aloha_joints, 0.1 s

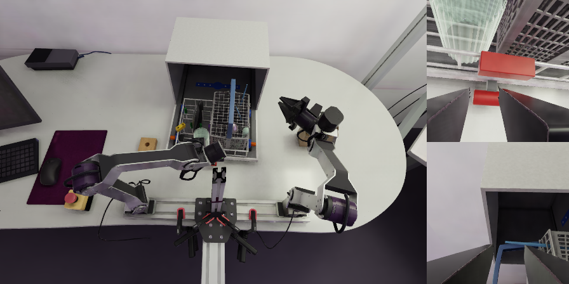R joints -14 69 29 36 -53 87, 342 -235 273, 78 62 -5, -3 -4 -100, 27. L joints -68 80 52 -44 -24 -67, 178 48 135, 50 -12 -86, -1 -99 13, 28. Camera -188 14 920, 48 0 -88, 2 -100 1
[-1.186, 1.404, 0.915, -0.770, -0.415, -1.177, 0.31, -0.245, 1.201, 0.511, 0.625, -0.932, 1.512, 0.30]

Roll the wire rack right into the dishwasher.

[-1.226, 1.472, 0.959, -0.791, -0.434, -1.187, 0.31, -0.245, 1.201, 0.511, 0.624, -0.932, 1.512, 0.31]
